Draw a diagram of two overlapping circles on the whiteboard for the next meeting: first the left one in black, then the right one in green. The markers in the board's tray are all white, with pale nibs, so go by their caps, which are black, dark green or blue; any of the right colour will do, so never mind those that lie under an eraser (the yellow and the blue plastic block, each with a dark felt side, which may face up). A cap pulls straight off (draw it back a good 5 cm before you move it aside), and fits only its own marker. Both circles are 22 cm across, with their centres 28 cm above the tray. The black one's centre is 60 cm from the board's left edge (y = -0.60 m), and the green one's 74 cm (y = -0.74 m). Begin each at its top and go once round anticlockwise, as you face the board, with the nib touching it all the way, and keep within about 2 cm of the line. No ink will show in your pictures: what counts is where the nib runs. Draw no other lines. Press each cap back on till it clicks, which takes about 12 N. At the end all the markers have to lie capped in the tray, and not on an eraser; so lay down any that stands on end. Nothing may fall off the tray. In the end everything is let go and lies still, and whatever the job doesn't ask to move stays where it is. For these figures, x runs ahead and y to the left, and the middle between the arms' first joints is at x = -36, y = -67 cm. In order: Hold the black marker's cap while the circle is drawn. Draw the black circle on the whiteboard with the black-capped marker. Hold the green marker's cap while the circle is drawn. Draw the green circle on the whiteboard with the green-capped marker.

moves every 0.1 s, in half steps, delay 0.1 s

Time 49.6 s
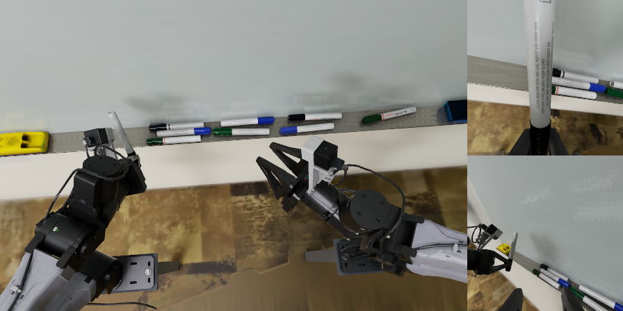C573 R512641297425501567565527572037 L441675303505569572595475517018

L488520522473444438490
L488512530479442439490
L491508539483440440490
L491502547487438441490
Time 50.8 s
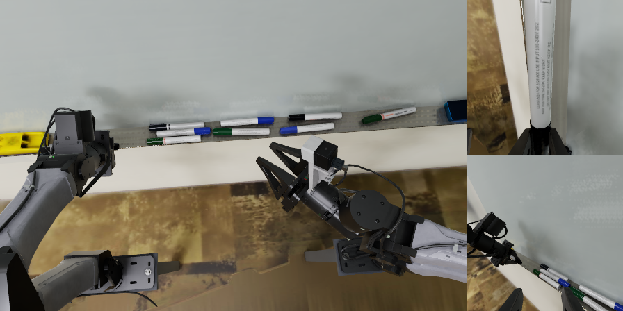C573 R512641297425501567565527572037 L420693316491589544500456590018

L522528559509504485490
L523518551508508487490
L523508539506510489490
L523502531504510491490
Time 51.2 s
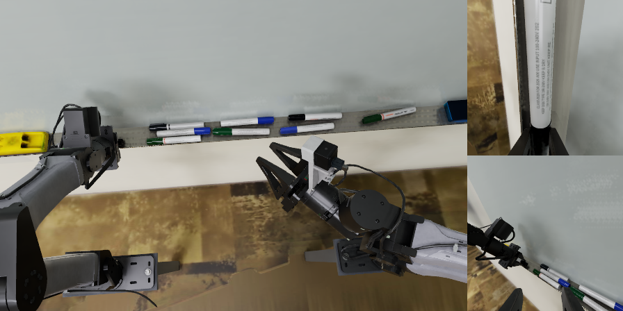C573 R512641297425501567565527572037 L419699321491589546494454589018

L525502521502512490490
L525504517500512490490
L525504517498512489490
L524506515498512489490
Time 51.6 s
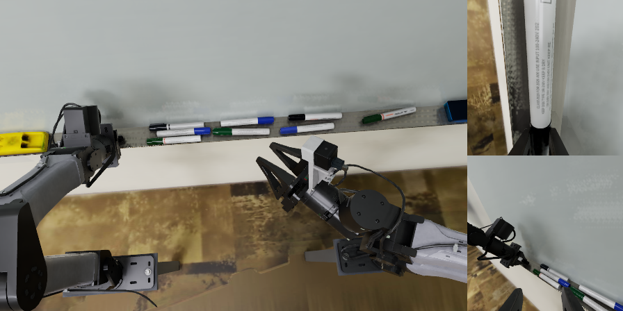C573 R512641297425501567565527572037 L420699323492588547494452588018

L522504510498512491490
L517502505499510494490
L510502502498508498490
L506502499
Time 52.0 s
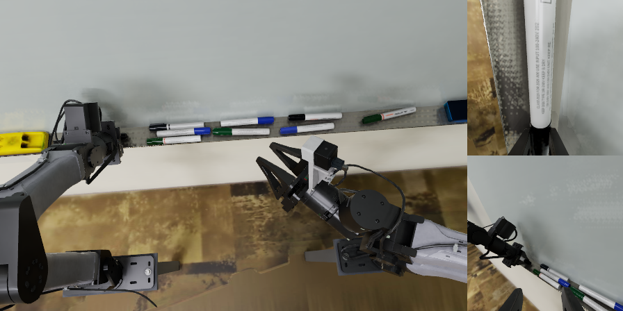C573 R512641297425501567565527572037 L422699325497588547495453588018

hold
hold
hold
hold
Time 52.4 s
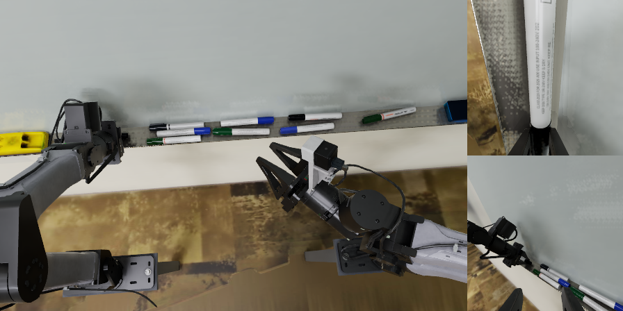C573 R512641297425501567565527572037 L422699325498588547496453588018

hold
L498502498
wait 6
R513506506492502501495 L498502498500498500517
R526512511486506501495 L498502498500498500517
R561524524465516504500 L498502498500498500515
R589538535446522504500 L499504494
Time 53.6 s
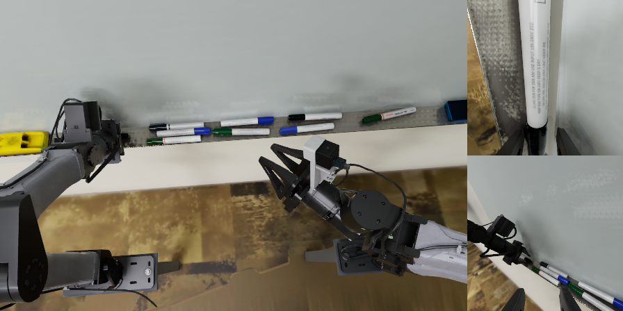C573 R514642297426504568566530570034 L422699326498588548496452588032

R610556543431530508500 L500490490
R613568539421532508500 L498478487
R610578533415532511500 L500448480
R607584526412534512500 L500418476
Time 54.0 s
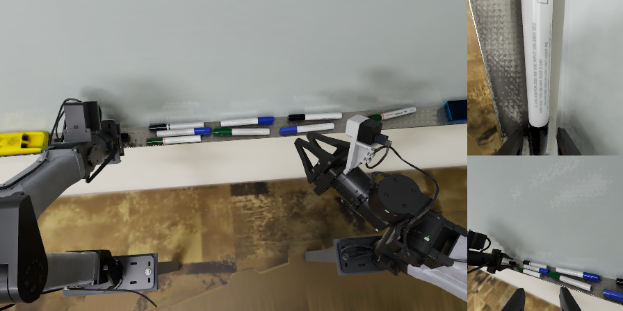C573 R533646306441519578574551544034 L422698324498589546496454589033

R606580520415536519500 L505388471507510505500
R599572514418536523500 L509376461512522510500
R595564514424538527500 L515400452514544521500
R589560514427540529500 L524426449517562530500
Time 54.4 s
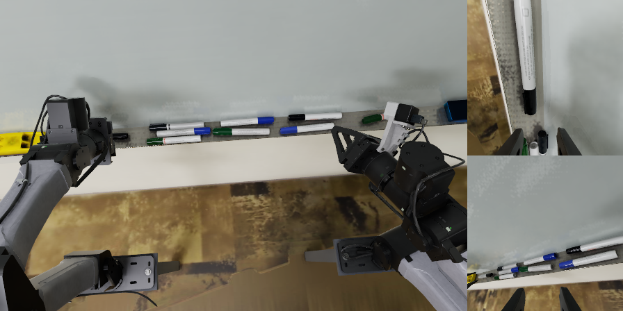C573 R554658313461546579576565499034 L422683320498586551502449586033

R587556516433542530500 L531444453520574534500
R586548520439546531500 L535456452524580537500
R587542522444550530500 L538462450525582539500
R589538527448554529500 L541460455527582540500
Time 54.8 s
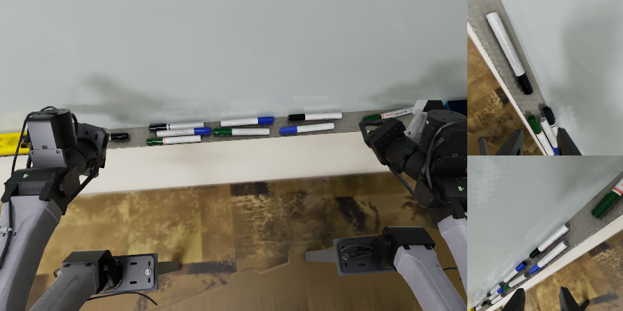C573 R572668317475570567560565454034 L425672314501579561536443574033

R593536527452560528500 L540456459531582542500
R596538530452564526500 L540454461533582543500
R573550534464550518500 L542454459537580543500
R552564538473538511500 L540454459539578544500
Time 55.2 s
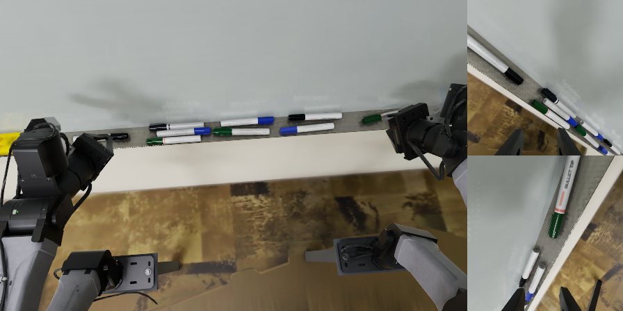C573 R586676323484584552533555423034 L429664309510570570570445545033

R528572536487524506500 L543454457541578544500
R522566545498516500500 L543454457543576545500
R517550540505510497500 L545454457547576545500
R513544527503508496500 L548452458548576546500
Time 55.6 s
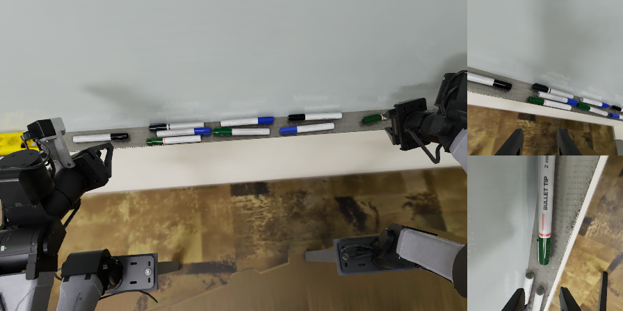C573 R590687328484587546522549415034 L433655303520559578590457509033

R510528512501506496500 L551450457551574544500
R507520505 L553448457553572544500
R505516497 L548448460552564538500
R505518493496504497500 L547448464549558533500
